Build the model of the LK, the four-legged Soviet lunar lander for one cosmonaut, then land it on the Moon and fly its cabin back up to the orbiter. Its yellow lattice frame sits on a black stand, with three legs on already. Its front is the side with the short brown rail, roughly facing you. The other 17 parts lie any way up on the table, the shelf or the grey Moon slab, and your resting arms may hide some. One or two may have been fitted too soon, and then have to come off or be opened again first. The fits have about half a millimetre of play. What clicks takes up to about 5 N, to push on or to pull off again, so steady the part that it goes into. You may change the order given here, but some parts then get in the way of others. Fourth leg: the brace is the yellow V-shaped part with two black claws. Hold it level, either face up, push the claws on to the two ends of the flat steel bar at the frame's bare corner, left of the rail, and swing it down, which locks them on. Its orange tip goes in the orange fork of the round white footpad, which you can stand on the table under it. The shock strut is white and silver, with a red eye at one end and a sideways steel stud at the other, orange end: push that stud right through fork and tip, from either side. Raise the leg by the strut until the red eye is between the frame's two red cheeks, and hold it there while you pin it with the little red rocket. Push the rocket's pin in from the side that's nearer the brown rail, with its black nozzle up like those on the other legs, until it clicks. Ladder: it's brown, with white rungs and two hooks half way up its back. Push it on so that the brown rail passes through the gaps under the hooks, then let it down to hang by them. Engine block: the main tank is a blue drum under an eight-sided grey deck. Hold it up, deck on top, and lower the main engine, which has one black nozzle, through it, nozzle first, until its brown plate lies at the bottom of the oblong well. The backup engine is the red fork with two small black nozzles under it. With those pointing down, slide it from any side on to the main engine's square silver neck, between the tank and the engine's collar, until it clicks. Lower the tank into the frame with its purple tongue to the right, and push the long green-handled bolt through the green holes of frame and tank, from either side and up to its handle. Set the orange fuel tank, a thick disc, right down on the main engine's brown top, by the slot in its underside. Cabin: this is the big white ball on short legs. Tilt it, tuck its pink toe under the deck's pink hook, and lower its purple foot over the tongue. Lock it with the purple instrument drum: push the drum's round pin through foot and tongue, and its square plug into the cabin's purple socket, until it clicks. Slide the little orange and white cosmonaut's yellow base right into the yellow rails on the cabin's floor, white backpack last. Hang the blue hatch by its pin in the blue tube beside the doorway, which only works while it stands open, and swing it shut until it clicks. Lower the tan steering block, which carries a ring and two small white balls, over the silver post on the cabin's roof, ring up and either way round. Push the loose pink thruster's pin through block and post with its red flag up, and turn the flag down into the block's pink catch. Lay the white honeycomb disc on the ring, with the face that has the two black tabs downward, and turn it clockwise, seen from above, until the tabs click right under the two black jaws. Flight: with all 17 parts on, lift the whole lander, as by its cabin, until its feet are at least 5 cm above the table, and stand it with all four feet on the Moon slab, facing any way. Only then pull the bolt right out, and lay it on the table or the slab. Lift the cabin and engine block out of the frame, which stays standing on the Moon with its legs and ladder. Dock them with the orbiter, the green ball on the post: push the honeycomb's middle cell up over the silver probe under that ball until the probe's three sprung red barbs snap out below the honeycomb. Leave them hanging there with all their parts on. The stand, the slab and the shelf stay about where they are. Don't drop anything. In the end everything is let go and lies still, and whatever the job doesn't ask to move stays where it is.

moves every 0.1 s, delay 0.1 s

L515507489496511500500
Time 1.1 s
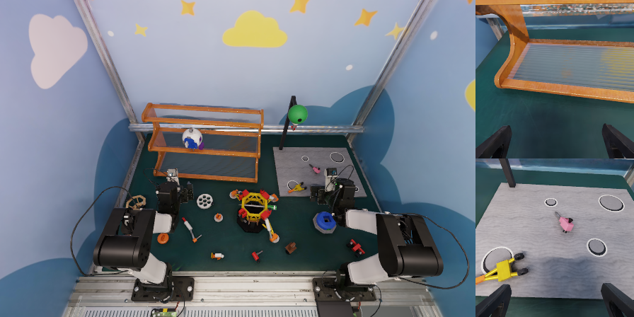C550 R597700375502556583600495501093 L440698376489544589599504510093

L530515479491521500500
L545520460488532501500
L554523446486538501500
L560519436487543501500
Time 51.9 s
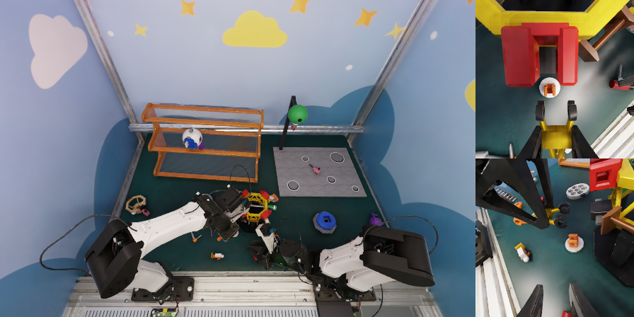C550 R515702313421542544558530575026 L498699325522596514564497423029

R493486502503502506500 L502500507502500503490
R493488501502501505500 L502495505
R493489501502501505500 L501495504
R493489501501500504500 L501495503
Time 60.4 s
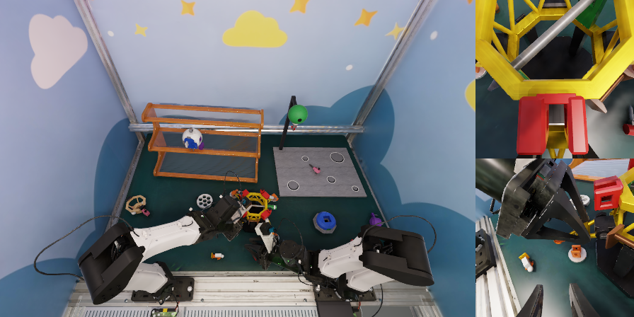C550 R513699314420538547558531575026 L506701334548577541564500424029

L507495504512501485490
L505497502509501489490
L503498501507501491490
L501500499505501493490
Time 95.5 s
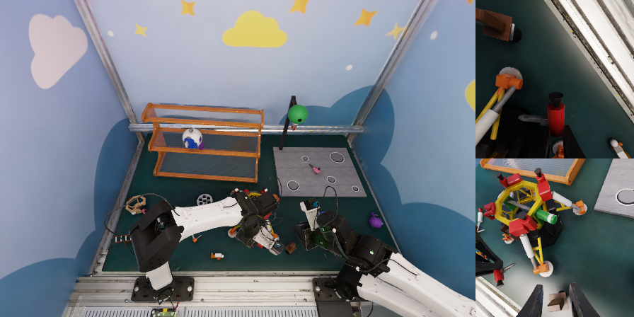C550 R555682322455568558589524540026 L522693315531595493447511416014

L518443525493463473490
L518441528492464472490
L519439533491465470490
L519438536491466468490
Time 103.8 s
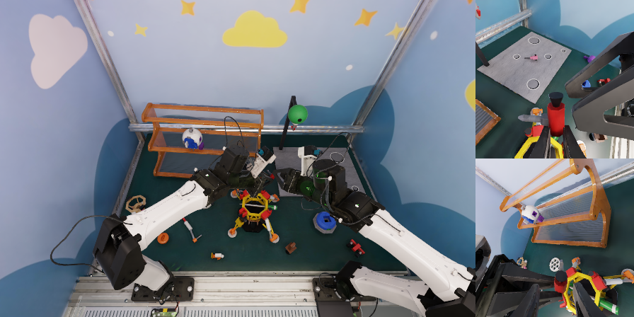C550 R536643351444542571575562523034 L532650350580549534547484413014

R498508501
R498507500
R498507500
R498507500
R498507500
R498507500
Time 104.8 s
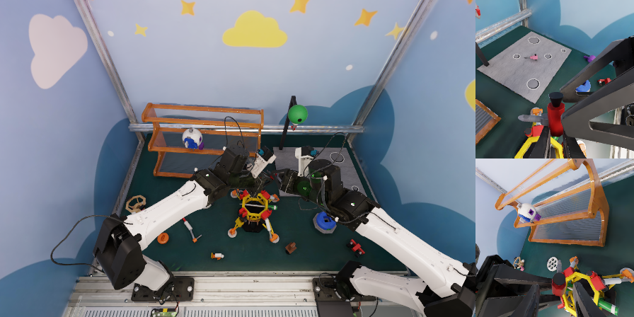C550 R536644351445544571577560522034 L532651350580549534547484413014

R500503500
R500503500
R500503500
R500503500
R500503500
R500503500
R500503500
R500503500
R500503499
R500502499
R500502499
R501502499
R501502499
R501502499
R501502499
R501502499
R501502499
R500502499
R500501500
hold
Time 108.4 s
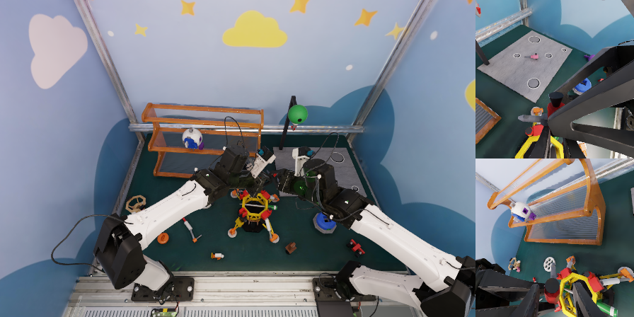C550 R535647353447546571578560519034 L532651350580550534547483413014

R499496500
hold
hold
hold
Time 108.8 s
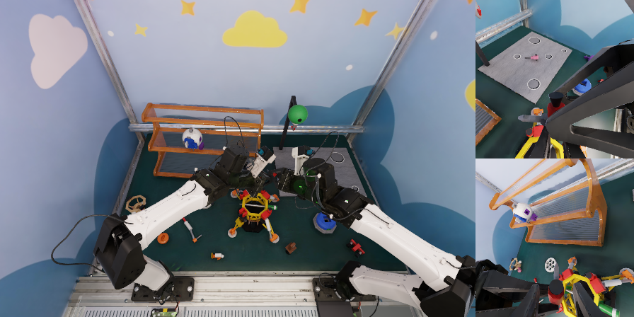C550 R534646353447546571578560519034 L532651350580549534547484413014

R500500499500500500471
R500500499500501500471
R500500499500501500487
R500500499500500500492
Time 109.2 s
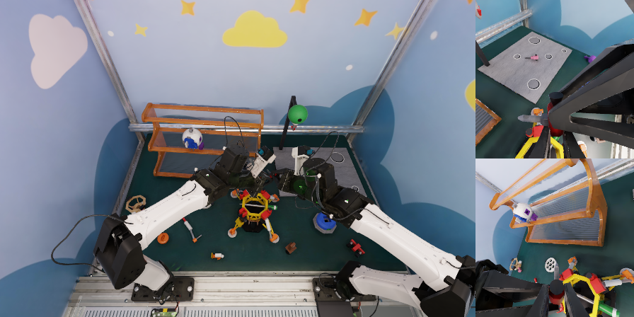C550 R534646353447546571578560519014 L532651350580549534547484413014

R500500499500500500492
R500500499500500500492
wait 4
L499499500500500500519
L499500500500500500519
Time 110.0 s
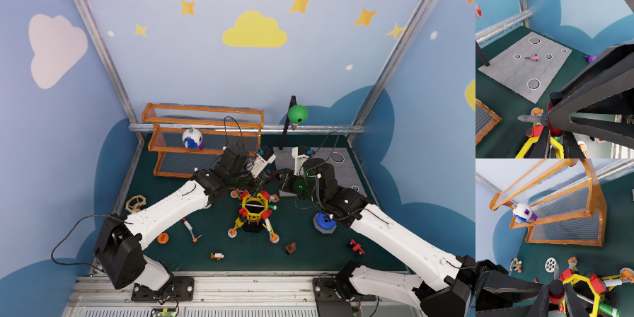C550 R534646353447546571578560519014 L532651350580549534547484413017

L499499500500500500515
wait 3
L500500498
L500501498500501501500
L496499496
L492498495
L486495491499501501500
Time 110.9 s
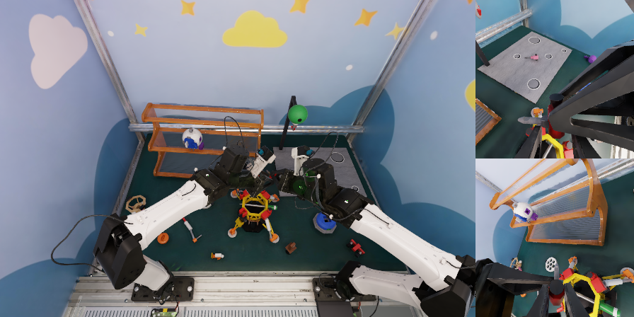C550 R534646353447546571578560519014 L531650350580549534547484413031

L481494488498502502500
L475492488498501502500
L471492488
L475494489498501502500
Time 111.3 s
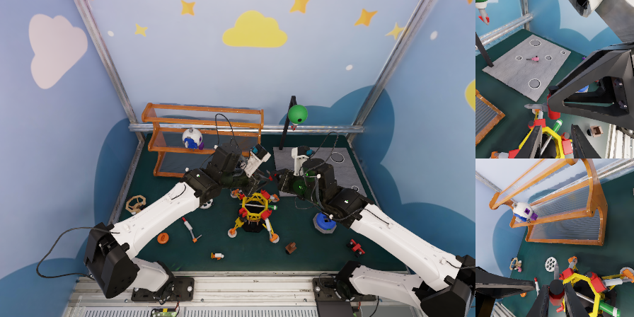C550 R534646353447546571578560519014 L525644347581548535547484413031

L480497490
L490503493498502502500
L495508495498502502500
L498509497498502502500
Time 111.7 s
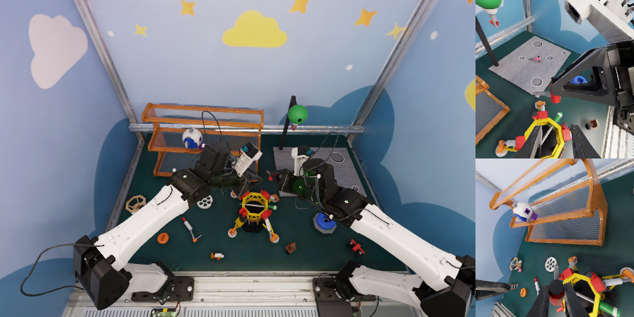C550 R534646353447546571578560519014 L520641345581547535547484413031

L498509498498501502500
L498509498498501502500
L498509498498501502500
L498509498498501502500
L498509498498501502500
L498509498498501502500
L498508499
L498507499
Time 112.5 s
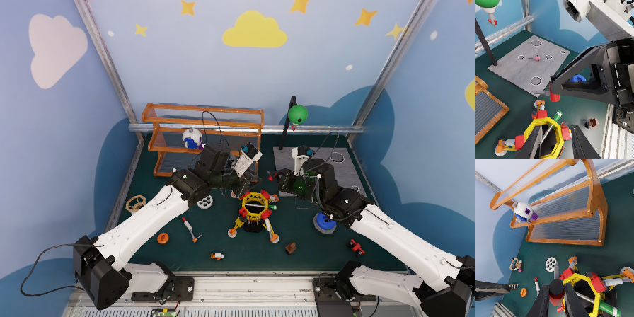C550 R534646353447546571578560519014 L520642345581548535547484413031

L499506499
L500506499
L500505499
L500505499
L500505500
L500505500
L500505500
L500505500
L500505500
L500505500
L500505500
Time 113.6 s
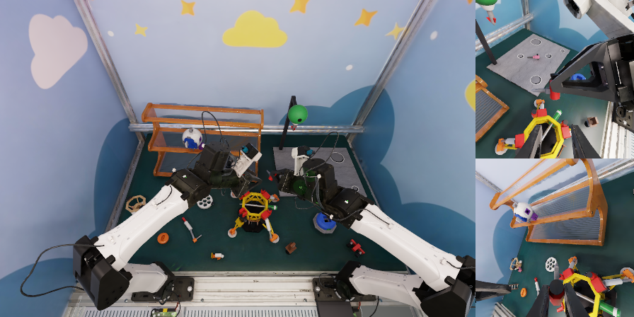C550 R534646353447546571578560519014 L520642345581548534546484413031

L500504500
L500503500
hold
hold
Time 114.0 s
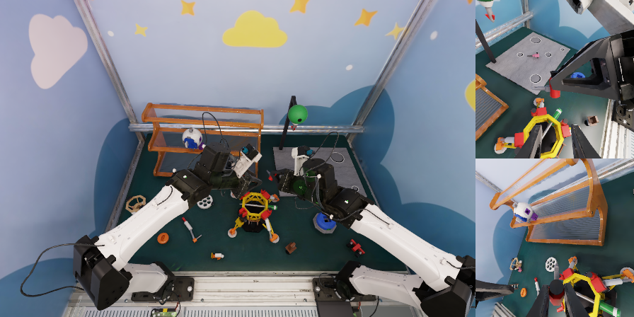C550 R534646353447546571578560519014 L520643345580549534546484413031

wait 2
L497503502502498500500
L494507503505496499500
L487520498507493500500
L481527495509491500500
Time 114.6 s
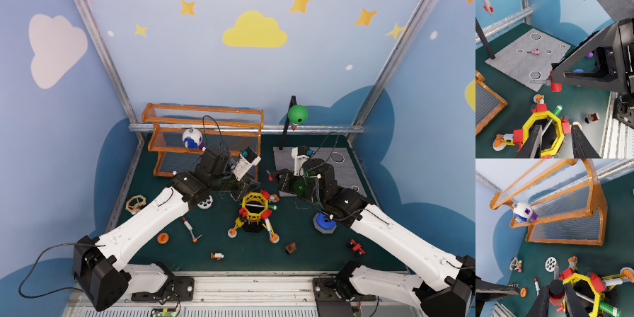C550 R534646353447546571578560519014 L518649344579551535548484414031

L475539489509490502500
L472546487509489502500
L471552485508489503500
L470553485509488503500
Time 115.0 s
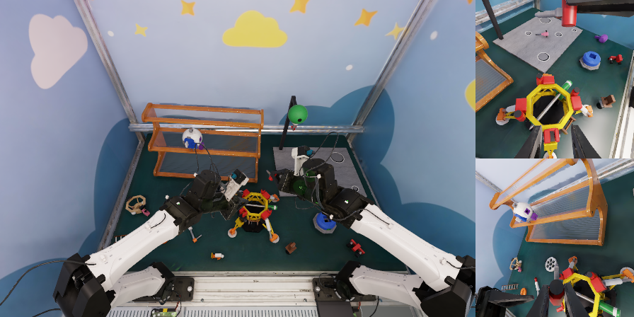C550 R534646353447546571578560519014 L507669336572555542556490418031

L473548489510487500506
L475543491512487498506
L480545490511489497510
L484547488509492497508
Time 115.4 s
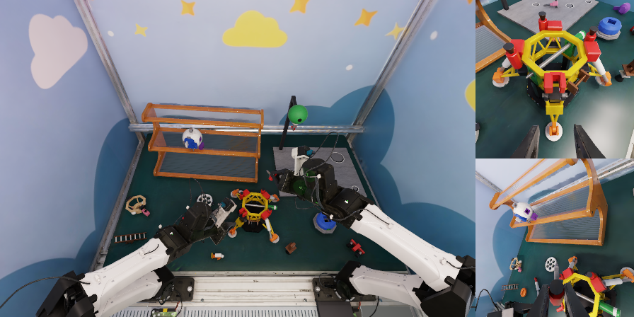C550 R534646353447546571578560519014 L497692328566556550562497422040

L491540494505494499510
L497530501503495500507
L504513509502495500500
L506506510502496499500
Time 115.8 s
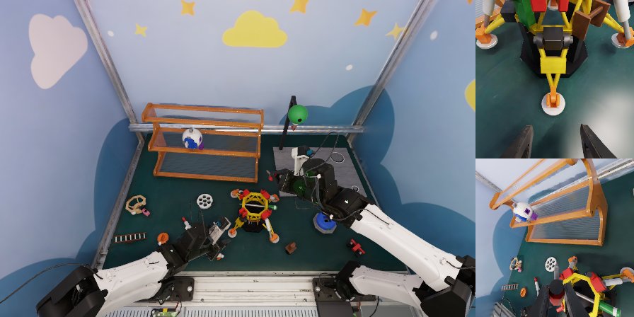C550 R534646353447546571578560519014 L493709323561562550564500423050

L506496510503496497500
L506491509504497496500
L505490507504497496500
L503492505503497497500
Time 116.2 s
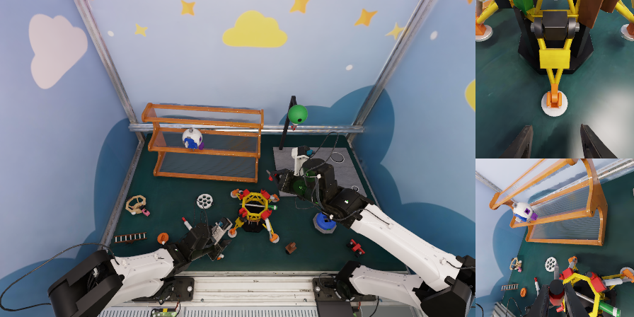C550 R534646353447546571578560519014 L494710324560561551564500423050

L502494505502497498500
L501495505502497498500
L501495504502497498500
L501495504502498498500
L501495504501498498500
L501496504501498498500
L502496503501498498500
L502496503502498498500
L502496503502498498500
L502496504501498498500
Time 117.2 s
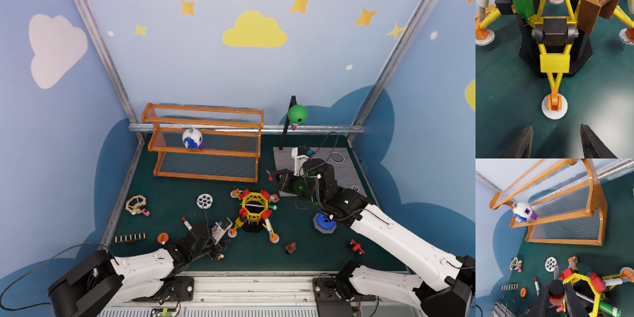C550 R534646353447546571578560519014 L495709324561560552564501423050

L501496504
L501496503
L502496503
L502496503
L502496503
L502496503
L502496503
L501496503
L502496503
L501496503
L501496503
L501496503
L502496503
L502496503
L502497503
L501496503
L501496503
L501496503
L502497503
L502497503
L502497503
L502496503
L501496503
L501496503
L501496503
L502496503
L501497503
L501497503
L502497503
L502497502
L502497503
L501497503
L501497503
L502497503
L502496503
L502496503
L502496503
L502496503
L502496503
L502496503
L502496503
L507496508503500497500
L511495513504501495500
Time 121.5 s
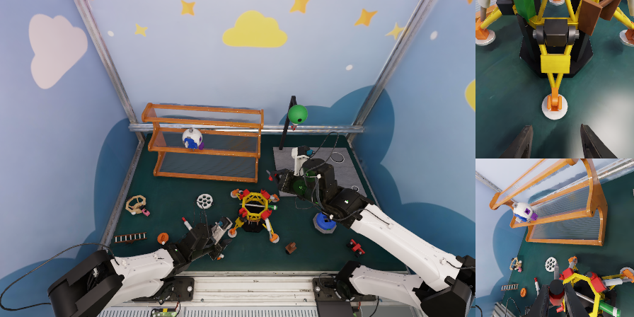C550 R534646353447546571578560519014 L495709325561559552565500424050

L512495512504502495500
L512496511504502496500
L514492511505503495500
L514494510505502496500
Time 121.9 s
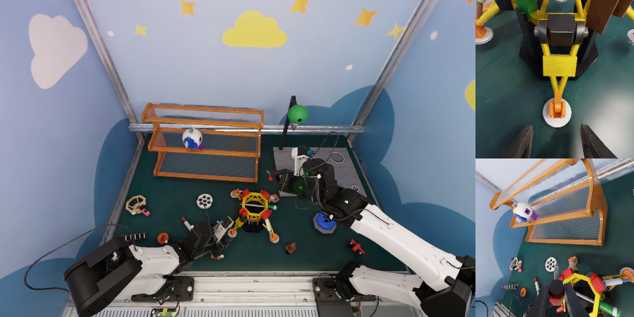C550 R534646353447546571578560519014 L496712327561560552565499424050

L512496509504502497500
L512495508504502498500
L511496508503502498500
L510498507502502499500
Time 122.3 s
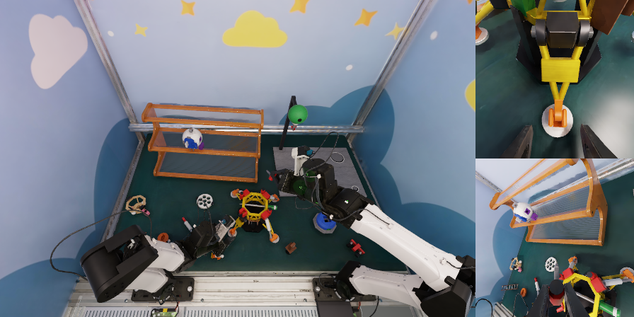C550 R534646353447546571578560519014 L498713328562559552565499424050

L508500506
L507498504
L507496503502502499500
L506495503502502499500
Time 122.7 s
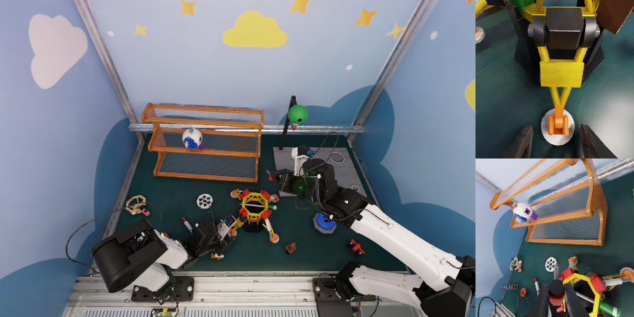C550 R534646353447546571578560519014 L499714329561560552565499424050

L506495502502502499500
L504496502
L504496501
L504497502
L504497501
L504497501
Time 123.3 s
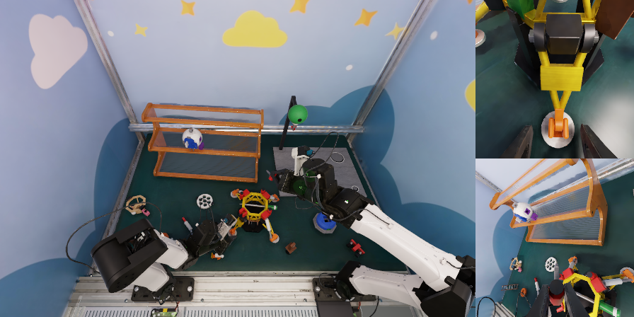C550 R534646353447546571578560519014 L499714330562559552565499424050

L504497501
L504497501
L503498501
L504498501
L503498501
L503498501
L503498501
L503498501
L504498501
L504498501
L504498500
L503498501
L503498501
L503498501
L504498501
L503498501
L503498501
L503498501
L504498501
L504498501
L504498500
L503498501
L503498501
L503498501
L504498500
L504498501
L503498501
L503498501
L503498501
L503498501
L503498501
L504498501
L504498501
L503498501
L503498501
L504498501
L504498500
L504498501
L503498501
L503498501
L504498501
L504498501
L503498501
L503498501
L503498501
L504498500
L504498500501502500460
L504498501501502500460
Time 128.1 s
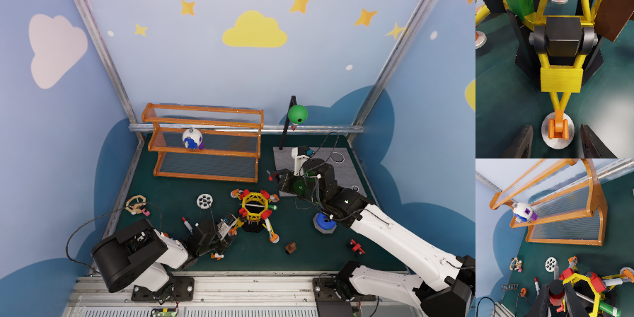C550 R534646353447546571578560519014 L499714330562559552565499424032

L503498501501502500474
L503498501501502500489
L503498501501502500490
L503498500501501500490
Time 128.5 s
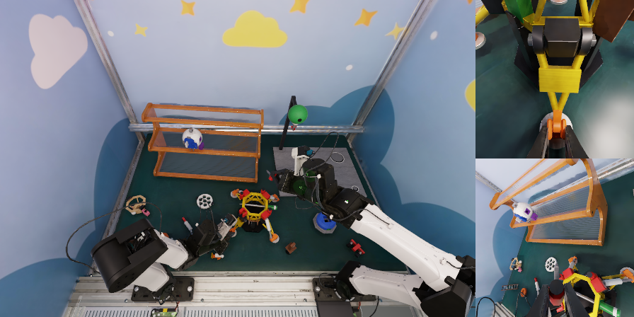C550 R534646353447546571578560519014 L500714330562559552565500424017

L503498501
L503498501
L502498502
L502498501
L502498502
L502498502
L502498502
L502498501
L502498501
L502498501
L502498502
L502498501
L502498501
L504499503500501500490
L507499504
L506500503
L504500501
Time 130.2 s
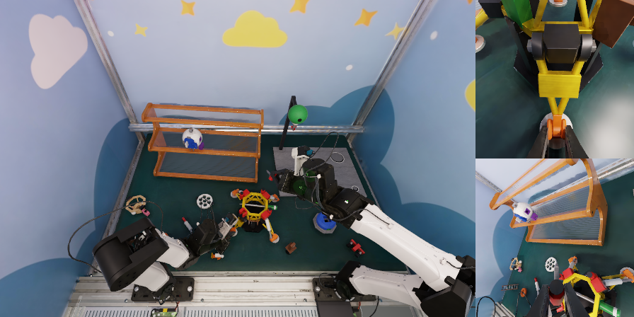C550 R534646353447546571578560519014 L501713331562559552564500424017

hold
L502499500
L502499500
L502499500
L502500500
L502500500
L502499500
L502499501
L502499500
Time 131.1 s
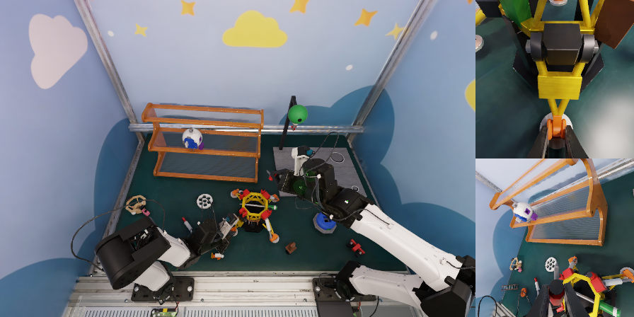C550 R534646353447546571578560519014 L501714331562559552564500423017

L502499500
L502499500
L502499500
L502499500
L502499501
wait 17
L500500500500501501521
L500500500500501501521
L500500499500500501516
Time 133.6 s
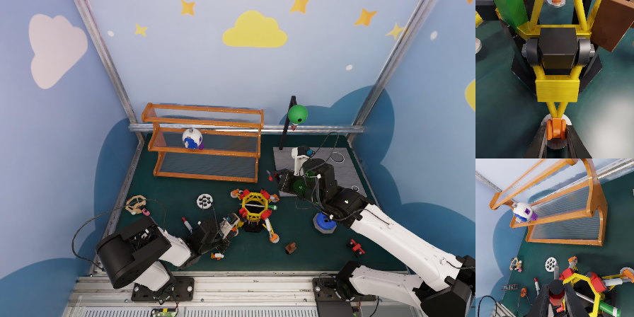C550 R534646353447546571578560519014 L502713331563558551563500423037

L498502498
L497502498
L497502499
L496504498
L495506497498500502500
L493505496498499502500
L492504494498500503500
L490505491497500504500
L487507489496500505500
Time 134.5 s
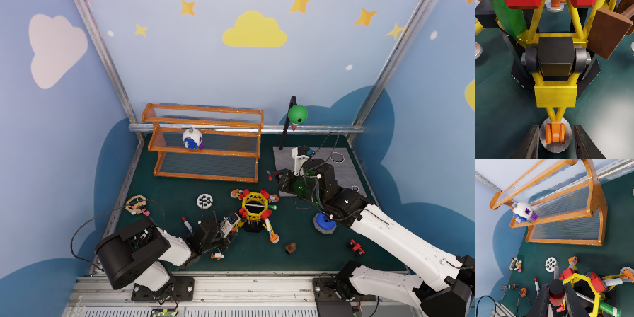C550 R534646353447546571578560519014 L502712331564557552563500422037

L483511486494499506500
L480514484492498507500
L477515483490496507500
L475516484488494507500
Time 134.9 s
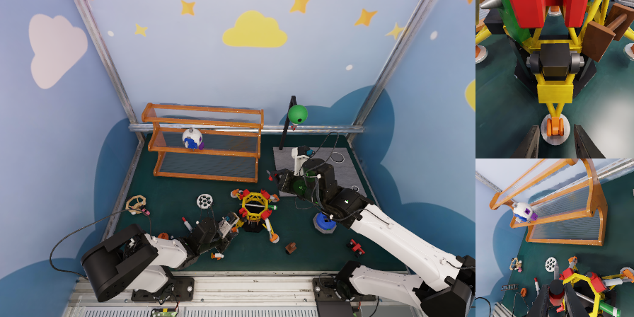C550 R534646353447546571578560519014 L501709330563558551563500422037

L471518484485491508500
L468521484482489509500
L464523484477485510500
L462522484474482510500
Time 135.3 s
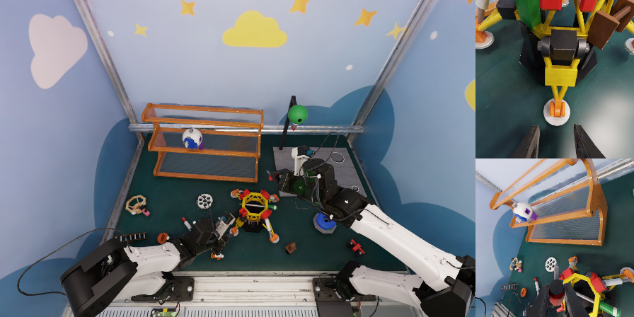C550 R534646353447546571578560519014 L495710327558565549568494427037

L461514487471476508500
L459508488468472507500
L457504491465468507500
L455503491463466508500
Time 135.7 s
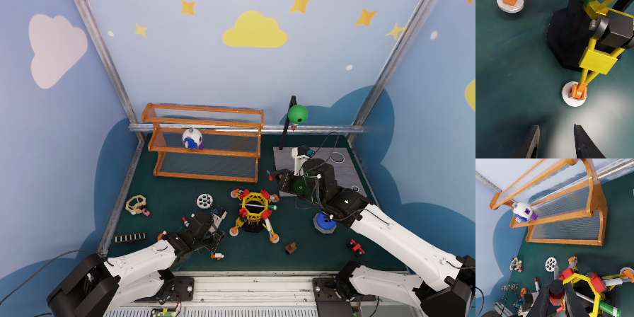C550 R534646353447546571578560519014 L487708329545576546584482448037

L455505489460465508500
L454506486458464508500
L454506484457463508500
L456503482457463508500
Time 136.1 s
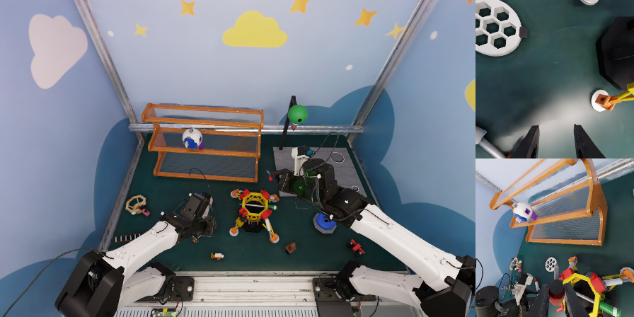C550 R534646353447546571578560519014 L476705334528591532596475489037

L458500481458463507506
L459499480458463507506
L460499482459464506506
L462498485460464506500
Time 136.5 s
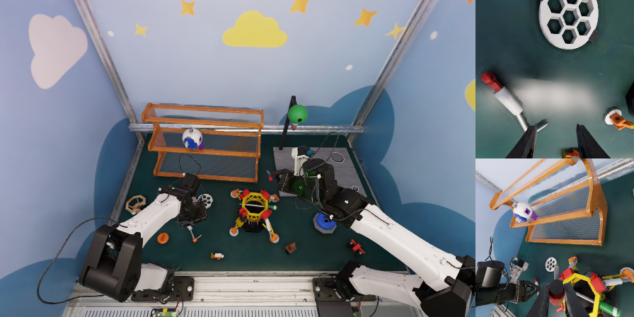C550 R534646353447546571578560519014 L465703338517598509593481532043

L467502491466469504500
L472505495471472503500
L481511483476481502500
L489515473479488502500
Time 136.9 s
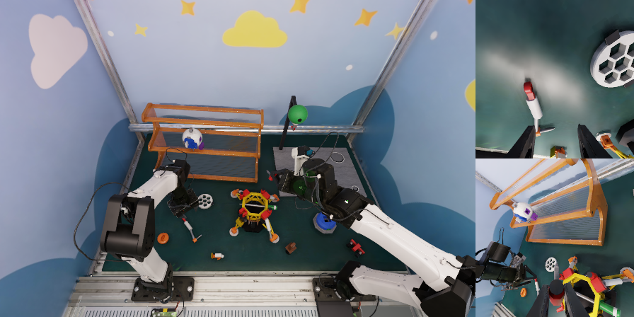C550 R534646353447546571578560519014 L456706346515599492580492560045

L496510468482494502500
L497506469485496502500
L497503470486497502500
L497502471487497502500
